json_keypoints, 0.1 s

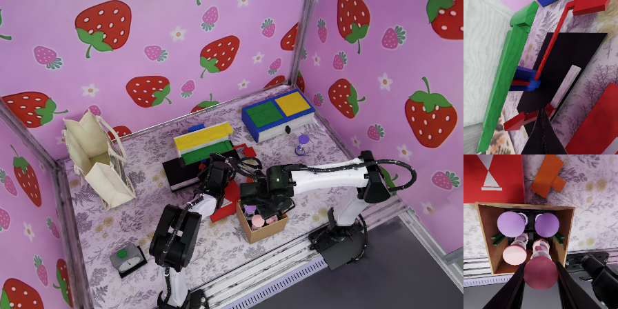R 132 -91 162, 15 -10 -98, 0 -99 10, 43. L 395 15 81, 80 -19 -57, -60 -38 -71, 0. Camera -185 196 1096, 50 -24 -83, -43 -90 -1
{"right": {"points": [114.0, -79.0, 280.0, 132.6, -59.8, 158.9, 132.4, -122.0, 165.1]}, "left": {"points": [299.5, 38.2, 149.2, 389.3, 11.5, 73.6, 401.3, 19.1, 87.8]}}

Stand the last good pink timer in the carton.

{"right": {"points": [115.7, -77.3, 268.7, 135.0, -69.2, 147.8, 132.5, -120.1, 155.0]}, "left": {"points": [299.3, 38.3, 148.9, 389.2, 11.7, 73.3, 401.1, 19.2, 87.5]}}
